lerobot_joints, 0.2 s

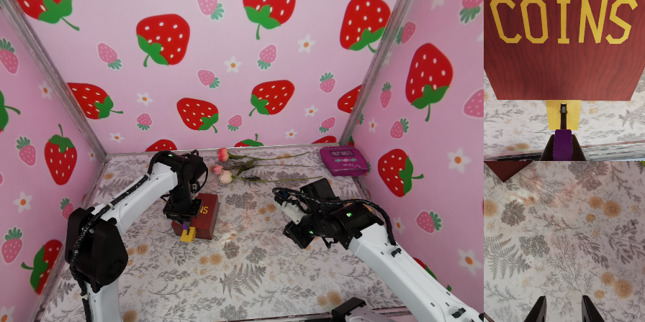R joints 21 63 57 -56 -10 -17, 233 -184 174, 37 33 -87, 65 -76 -1, 32. L joints -30 115 104 -87 2 -17, 300 129 130, -14 4 -99, -21 -98 -1, 12. Camera -75 -23 810, 68 -5 -73, -7 -100 0
{"right_j1.pos": 21.1, "right_j2.pos": 63.1, "right_j3.pos": 56.6, "right_j4.pos": -55.7, "right_j5.pos": -9.8, "right_j6.pos": -17.0, "right_grip.pos": 35, "left_j1.pos": -30.0, "left_j2.pos": 115.0, "left_j3.pos": 103.7, "left_j4.pos": -87.0, "left_j5.pos": 1.6, "left_j6.pos": -17.1, "left_grip.pos": 13}

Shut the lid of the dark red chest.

{"right_j1.pos": 21.1, "right_j2.pos": 63.1, "right_j3.pos": 56.6, "right_j4.pos": -55.7, "right_j5.pos": -9.8, "right_j6.pos": -17.0, "right_grip.pos": 34, "left_j1.pos": -29.8, "left_j2.pos": 114.9, "left_j3.pos": 102.5, "left_j4.pos": -85.5, "left_j5.pos": 1.6, "left_j6.pos": -17.0, "left_grip.pos": 0}
